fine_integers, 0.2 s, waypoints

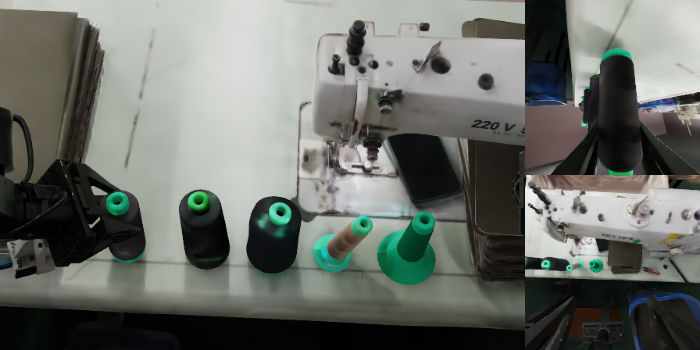R 273 -275 318, 50 -1 -86, 0 -100 1, 95. L 345 160 109, 31 -64 -70, 91 41 2, 46. Camera -1 -4 849, 48 0 -88, 0 -100 0
27288,-27482,31783,30209,53,8169,9460,34513,15961,10919,13193,20233,-5231,4605

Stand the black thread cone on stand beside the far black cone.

27284,-27473,31795,30211,55,8177,9460,33901,15014,10229,13168,20006,-5692,3258
